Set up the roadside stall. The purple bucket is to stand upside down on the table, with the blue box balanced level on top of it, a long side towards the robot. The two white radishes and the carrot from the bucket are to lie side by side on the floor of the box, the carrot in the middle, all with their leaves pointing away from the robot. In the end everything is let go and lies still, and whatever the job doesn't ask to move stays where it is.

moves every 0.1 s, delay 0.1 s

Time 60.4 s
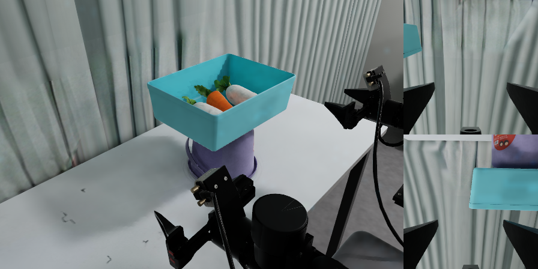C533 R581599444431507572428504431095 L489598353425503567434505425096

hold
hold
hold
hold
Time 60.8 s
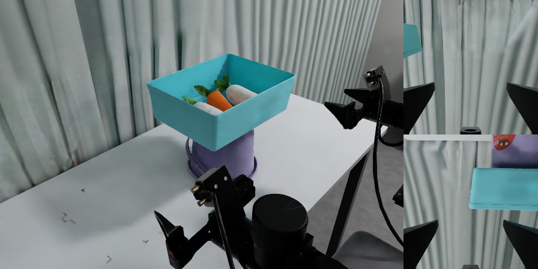C533 R581599444431507572428504431095 L489598353425503567434505425096

done
